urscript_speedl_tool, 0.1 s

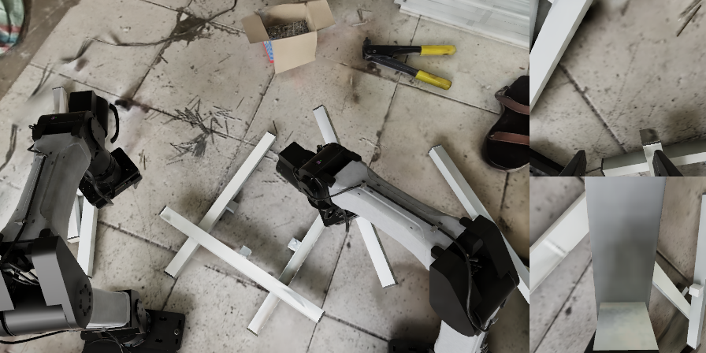R 185 810 273, 47 87 17, 83 -50 24, 24. L -287 801 299, 1 100 -2, 76 1 65, 52. Camera 921, 0 92 38, 100 0 0

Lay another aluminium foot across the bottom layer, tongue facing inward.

speedl(in_tool([0.157, -0.087, -0.069, -0.63, 0.65, -0.67]), a=5) # right
rq_move(255) # right
speedl(in_tool([0.215, -0.137, 0.000, -0.02, 0.02, 0.43]), a=5) # left
rq_move(113) # left
